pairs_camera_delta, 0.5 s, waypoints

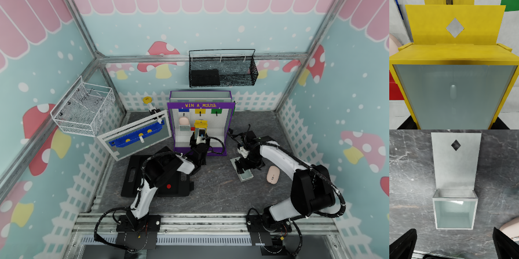R 277 210 856, 0 63 78, 95 -24 19, 92. L 31 30 954, 1 -73 69, 100 6 5, 66. Camera 881, -1 -62 -78

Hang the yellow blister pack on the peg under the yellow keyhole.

R: position x=+0 y=+0 z=+0 rotation rx=-0.1 ry=+0.0 rz=+0.0 grip=+1 | L: position x=+3 y=-20 z=-17 rotation rx=+4.1 ry=+3.0 rz=-2.9 grip=-16
